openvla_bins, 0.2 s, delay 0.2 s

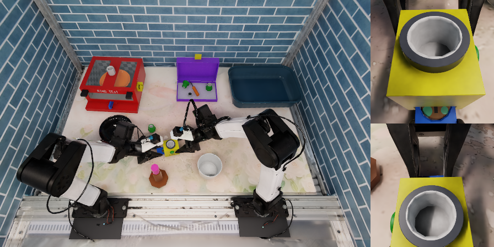R -35 96 867, -81 44 38, -21 -84 50, 50. L -115 121 873, 78 16 61, 21 84 -50, 31. Camera 833, 1 -51 -86

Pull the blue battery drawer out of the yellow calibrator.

128 128 128 128 128 128 19 124 125 126 128 124 130 0
